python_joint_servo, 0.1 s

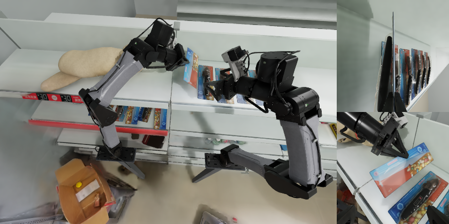R joints 29 57 98 -67 -15 -7, 187 -144 450, 63 65 -43, 71 -70 -1, 91. L joints -41 101 123 -55 17 -61, 334 -46 394, 42 -72 -55, -2 -61 79, 2. Camera -195 4 842, 51 3 -86, 7 -100 1
right.servo_j([0.498, 0.988, 1.705, -1.164, -0.256, -0.118])
right.gripper.move(0.091)
left.servo_j([-0.708, 1.771, 2.139, -0.963, 0.294, -1.059])
left.gripper.move(0.002)

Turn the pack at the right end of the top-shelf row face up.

right.gripper.move(0.092)
left.servo_j([-0.690, 1.762, 2.165, -0.986, 0.332, -1.064])
left.gripper.move(0.000)
